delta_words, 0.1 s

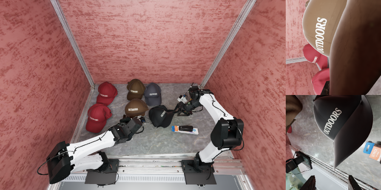R 246 706 413, -59 80 -3, 80 59 -5, 42. L -96 717 374, -10 54 84, 30 82 -49, 6. Camera 890, 1 77 63, 100 -1 0

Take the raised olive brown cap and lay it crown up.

R left 4 down 12 near 16 tipnear 5 ccw 1 open 1 L left 26 down 13 tipaway 10 ccw 6 tipleft 14 close 6
